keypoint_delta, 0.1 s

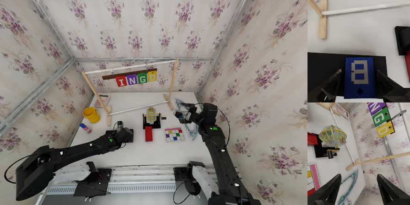R 172 517 376, -55 36 76, 23 -80 55, 79. L -223 728 297, -9 77 63, 99 1 13, 79. Camera 791, 1 77 64, 100 -1 0

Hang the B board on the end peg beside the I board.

R500500500499504497501496502 L500501500495500499504500500
